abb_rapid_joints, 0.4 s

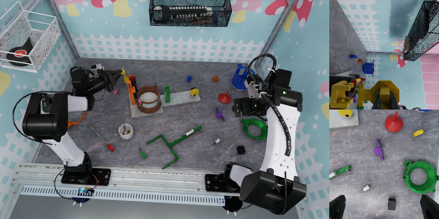R joints -16 61 70 -71 -12 -21, 238 -336 229, 49 7 -87, 14 -99 0, 93. L joints 4 95 40 53 49 -91, 425 203 204, 70 -71 -2, 5 1 100, 10. Camera -198 -32 845, 56 2 -83, 5 -100 1
T_ROB_R: MoveAbsJ [-16.0,61.4,70.0,-71.2,-11.9,-21.2], vmax, fine, tool0;
T_ROB_R: g_MoveTo 92.6;
T_ROB_L: MoveAbsJ [3.5,94.8,40.1,53.3,49.2,-91.1], vmax, fine, tool0;
T_ROB_L: g_MoveTo 9.7;

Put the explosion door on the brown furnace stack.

T_ROB_L: MoveAbsJ [3.1,97.0,38.2,60.4,48.8,-91.4], vmax, fine, tool0;
T_ROB_L: g_MoveTo 0.0;
